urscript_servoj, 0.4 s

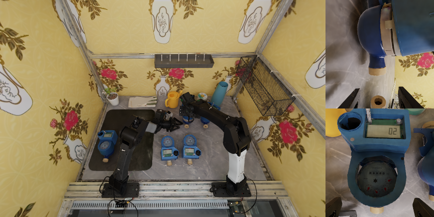R joints 30 115 97 -47 19 36, 448 -116 134, 51 -9 -85, -18 -98 0, 87. L joints -28 130 70 27 50 -63, 401 -51 55, 13 -93 -34, 1 -35 94, 47. Camera -138 65 883, 65 1 -76, 0 -100 -1
servoj([0.5170, 2.0153, 1.6958, -0.8122, 0.3393, 0.6269]) # right
rq_move(3) # right
servoj([-0.4937, 2.2604, 1.2283, 0.4790, 0.8662, -1.0909]) # left
rq_move(120) # left

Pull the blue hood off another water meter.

servoj([0.4795, 2.1107, 1.7425, -0.7470, 0.3251, 0.6095]) # right
rq_move(0) # right
servoj([-0.5164, 2.2899, 1.2529, 0.4991, 0.8478, -1.1085]) # left
rq_move(121) # left
